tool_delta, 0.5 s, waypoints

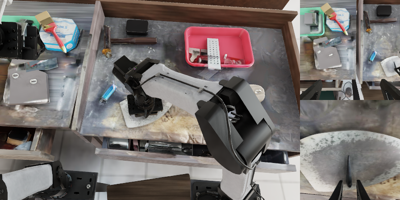R -6 674 244, 1 100 -2, 99 -1 14, 24. L -288 397 301, 2 88 48, 100 0 -6, 95. Camera 705, 1 92 40, 100 -1 0

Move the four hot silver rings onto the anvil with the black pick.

R500500508500500500499
